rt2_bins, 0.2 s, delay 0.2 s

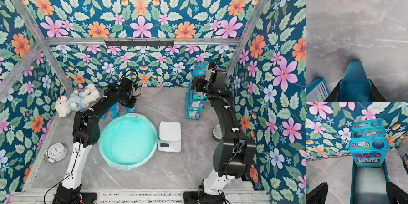R 511 -328 297, 86 7 -51, -3 -98 -19, 92. L 537 75 80, 39 -19 -90, -45 -89 -1, 33. Camera -112 -61 905, 63 -1 -78, -1 -100 0

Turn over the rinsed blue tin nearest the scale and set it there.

0 113 137 124 141 132 134 0 128 128 134 126 126 129 193
